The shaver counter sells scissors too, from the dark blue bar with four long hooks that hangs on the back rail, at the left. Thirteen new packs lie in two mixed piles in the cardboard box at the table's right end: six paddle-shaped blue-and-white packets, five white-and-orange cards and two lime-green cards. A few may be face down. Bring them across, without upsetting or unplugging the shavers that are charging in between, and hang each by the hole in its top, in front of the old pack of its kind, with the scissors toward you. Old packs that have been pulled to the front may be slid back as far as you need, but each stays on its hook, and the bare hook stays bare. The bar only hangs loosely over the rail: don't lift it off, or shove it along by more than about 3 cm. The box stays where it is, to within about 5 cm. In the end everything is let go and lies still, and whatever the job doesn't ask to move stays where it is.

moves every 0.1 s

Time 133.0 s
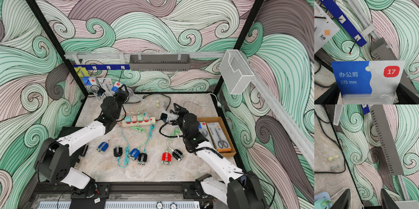C550 R526651373467513593534409525046 L446638398501500600563423499084

R530525491476508502500 L468495499501503521500
R531527490474509502500 L468495499501504523500
R529527491477508502500 L472497498500504520500
R530525490477509503500 L469496499501504521500
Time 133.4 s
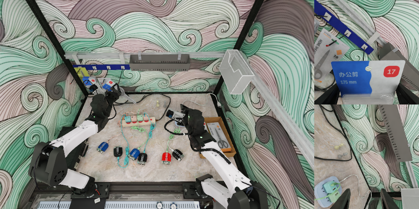C550 R534652371474527593538415535046 L436637400501500600575434500084

R530526488476510504500 L469495498501505523500
R527523489478509503500 L473496498501504520500
R528521488478510504500 L469495498501504522500
R530523486477511505500 L470494499502504523500
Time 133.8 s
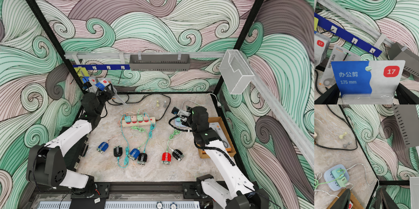C550 R543654369483542589546424545046 L424638401502503600587451499084

R526522487479510505500 L475493498502504520500
R528523486478511506500 L471495498503504522500
R529526486476512507500 L471498498504506524500
R524525488479510505500 L477496497504506520500
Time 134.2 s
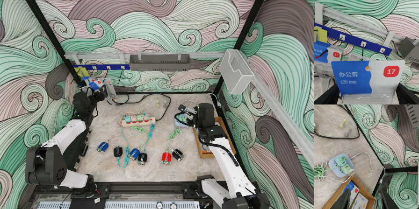C550 R553655367491554584556433549046 L412639402503504600595469499084

R523526487479511506500 L478506497504505520500
R522528485478511507500 L481516497504506521500
R522526487480511507500 L484519497504506519500
R523527487480512507500 L477524500503503517500
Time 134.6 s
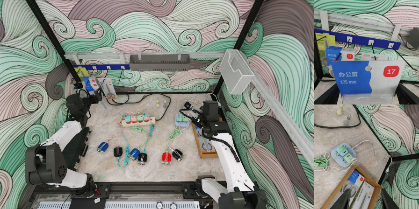C550 R560658365498565576564443551046 L403644402505505600599485496084

R522529486480512508500 L477524501504503515500
R520527487481512508500 L479520500505502513500
R522529485480514509500 L477519505505500510500
R524530484478515510500 L477515509505499508500
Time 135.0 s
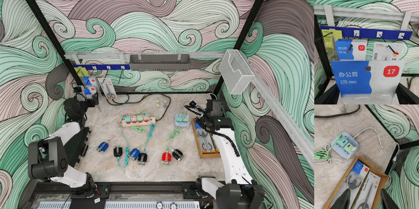C550 R567662363503575566574454549046 L395653403504507600600495496084

R528532483477518511500 L481508515506499506500
R529533482476519512500 L484501517506499504500
R527533480476519513500 L490490515507500504500
R527532479476520513500 L494482512508501504500
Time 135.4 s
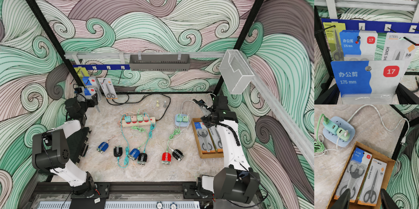C550 R577668361507586551586469540046 L390658408502509600600496498084

R526531478477520514500 L496482506508501504500
R524531478477520514500 L497486503506501503500
R522530478478519514500 L498490501505500503500
R517527479480517513500 L498491500505500502500
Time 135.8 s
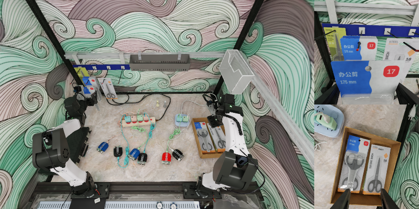C550 R587674359508593535595483525046 L390656409503507600600497497084

R513524479482515512500 L497491500505500502500
R505518481486510510500 L498491500505500502500
R503516483487508509500 L498493500504500502500
R503515484488507509500 L499496500503500502500
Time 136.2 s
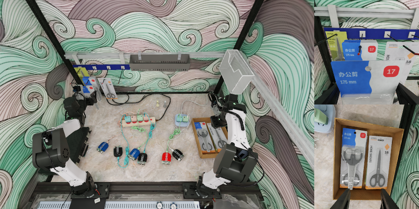C550 R591677357506596527598490516046 L390654409503503600600499497084

R504516485488507509500
R504517485488507508500
R502516485488507508500
R502515486489507508500 L500503500
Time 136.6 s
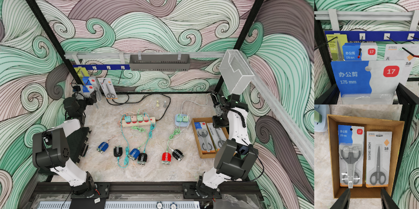C550 R594678356504598522599494510046 L389653409503501600600500497084

R503515485489507508500 L500503500
R501514485490505507500 L500503500
R497512486491503507500 L500503500
R495510488492502506500 L500503499
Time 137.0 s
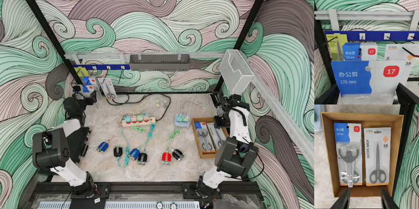C550 R595679356503598519600496506046 L389653409503501600600500497084

R495509488493502506500 L500503500
R495510488493502506500 L500503500
R495511488493501506500 L500503499
R496510490493501505500 L500502499
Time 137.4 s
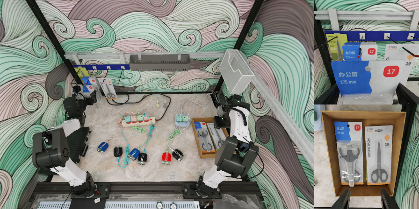C550 R595680355501599517600498505046 L389653409503501600600500497084

R497507492495500503500 L500502499
R498504495497500502500 L500502499
R499501498 L500503499
L500502499
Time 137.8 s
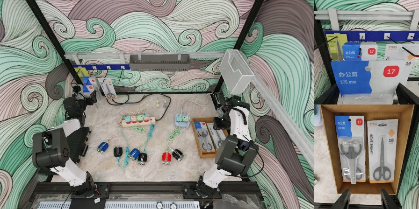C550 R594682353498599513600501505046 L389654409503501600600500497084

L500502499
hold
hold
hold
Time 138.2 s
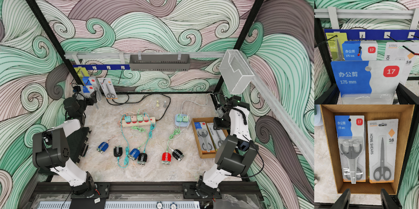C550 R594682353498599513600501505046 L389654409503502600600500497084

hold
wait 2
R503505501503500500495 L498499503
R505509501506500501495 L497499506
R512521502512500502500 L494500512
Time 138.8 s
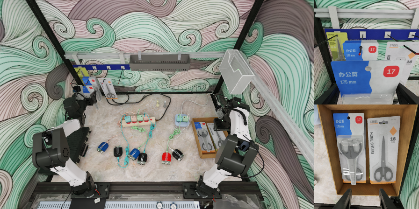C550 R595685352496599513600503504042 L389655409502503600600499498084

R517526505520498501500 L492500517
R522527510526497499500 L492497518
R524525518530495497500 L494493516502499500500
R519512523527494495500 L498491511
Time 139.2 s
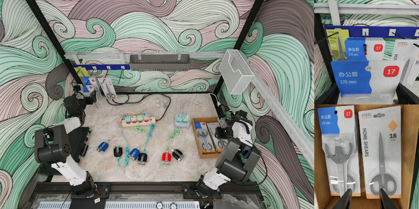C550 R600699349492596527600508502042 L387657413502504600600499498084

R518509524526493494500 L499491510
R517505524524493493500 L499492509
R516507519522494493500 L499492510
R514503516518495493500 L499493509
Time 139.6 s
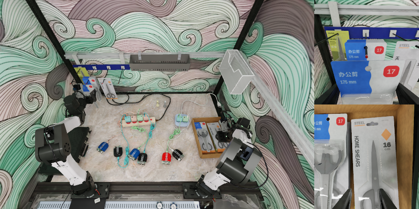C550 R604705351493590543600505506042 L386656414502504600600499498084

R511501516516495494500 L500493508
R509500514513495494500 L500494507
R507502511511496495500 L500493507
R505503509508497496500 L500493508
